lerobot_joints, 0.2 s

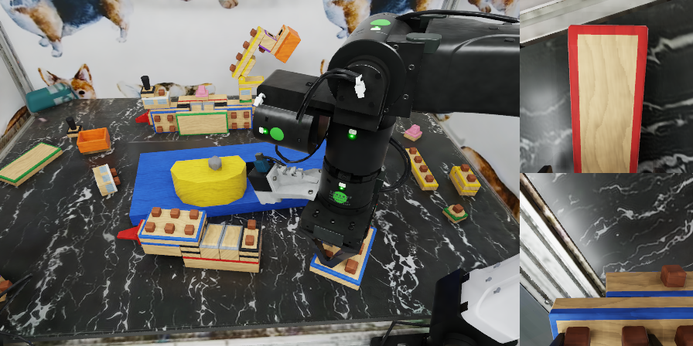R joints 59 72 65 -85 -2 1, 92 -145 152, -3 0 -100, 86 -51 -2, 45. L joints 29 70 29 -33 -16 -41, 169 451 19, 10 37 -92, 95 -30 -2, 57. Camera -158 -35 505, 74 -4 -67, -6 -100 0
{"right_j1.pos": 58.7, "right_j2.pos": 71.5, "right_j3.pos": 65.5, "right_j4.pos": -84.6, "right_j5.pos": -1.8, "right_j6.pos": 1.2, "right_grip.pos": 49, "left_j1.pos": 28.7, "left_j2.pos": 69.9, "left_j3.pos": 29.2, "left_j4.pos": -33.0, "left_j5.pos": -16.3, "left_j6.pos": -41.1, "left_grip.pos": 61}

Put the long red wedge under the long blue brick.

{"right_j1.pos": 58.7, "right_j2.pos": 71.5, "right_j3.pos": 65.5, "right_j4.pos": -84.6, "right_j5.pos": -1.8, "right_j6.pos": 1.2, "right_grip.pos": 0, "left_j1.pos": 28.5, "left_j2.pos": 70.2, "left_j3.pos": 29.1, "left_j4.pos": -32.8, "left_j5.pos": -15.7, "left_j6.pos": -40.6, "left_grip.pos": 63}
